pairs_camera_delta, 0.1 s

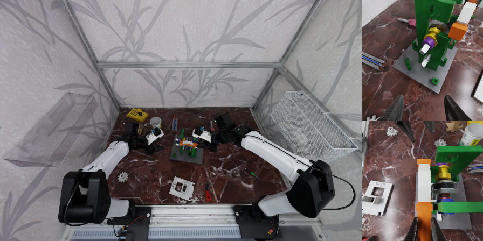R 94 128 686, -71 37 60, 15 -75 64, 17. L -112 132 732, 78 13 62, 36 71 -60, 54. Camera 800, 0 -64 -77

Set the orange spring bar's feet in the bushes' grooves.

R: position x=+1 y=-4 z=+5 rotation rx=+0.1 ry=+0.0 rz=-0.1 grip=-16 | L: position x=+0 y=+0 z=+0 rotation rx=+0.0 ry=+0.0 rz=+0.1 grip=+1
